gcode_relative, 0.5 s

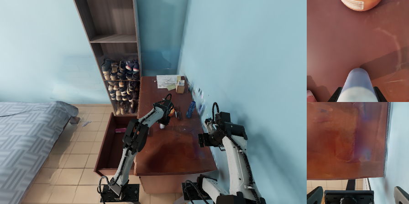R 196 -269 200, 25 0 -97, 0 -100 0, 93. L 427 -40 70, 27 -10 -96, -40 -92 -2, 39. Camera -96 43 839, 70 -1 -72, -2 -100 0

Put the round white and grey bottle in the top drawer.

T2 G91 G1 X-0.7 Y-0.1 Z-1.0 A0.0 B0.1 C0.0 S28.3
